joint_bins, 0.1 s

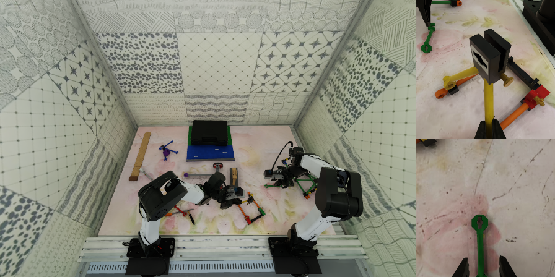R joints -11 98 58 -52 -22 -102, 284 -298 47, 3 37 -93, 100 0 3, 28. L joints -52 110 45 26 39 27, 182 -95 48, -13 -86 -49, -99 14 2, 7. Camera -99 53 877, 64 0 -77, -1 -100 -1

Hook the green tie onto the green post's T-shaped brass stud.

129 129 127 130 128 129 80 128 128 128 128 128 128 0
